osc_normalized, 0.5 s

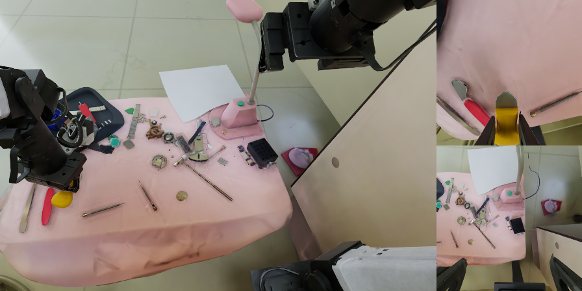R 277 -173 318, 48 0 -88, 2 -100 1, 92. L 262 228 47, -4 0 -100, -39 -92 2, 23. Camera -1 12 531, 55 -18 -81, -17 -98 10

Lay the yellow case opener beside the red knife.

[0.000, 0.000, 0.000, 0.000, 0.000, 0.000, -1.00, -0.003, 0.017, -0.103, 0.005, -0.002, 0.375, 1.00]
